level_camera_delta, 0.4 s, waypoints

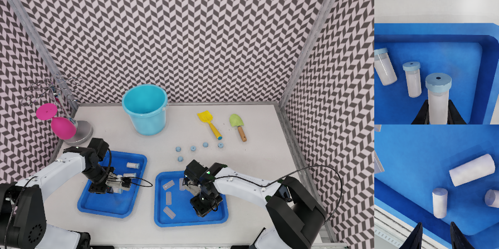R 45 834 268, -15 98 -13, 78 20 60, 36. L -310 821 350, 16 99 -3, -14 0 -99, 22. Camera 881, -1 77 64, 100 1 0

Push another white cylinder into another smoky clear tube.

R498525502501500501499 L501537499500500500495
